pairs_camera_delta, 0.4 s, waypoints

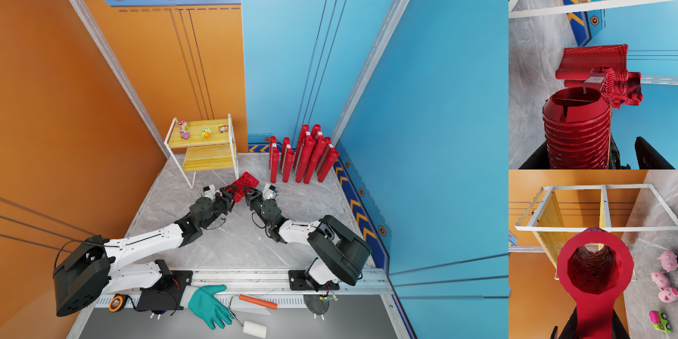R -40 89 712, -57 -62 53, 1 65 76, 21. L -87 104 688, 57 -48 66, 14 -74 -66, 69. Camera 794, 0 -64 -77

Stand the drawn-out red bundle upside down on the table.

R: position x=+0 y=-3 z=-2 rotation rx=+0.3 ry=-0.2 rz=+0.5 grip=-21 | L: position x=-8 y=+11 z=-5 rotation rx=-0.7 ry=-0.7 rz=+0.9 grip=+1
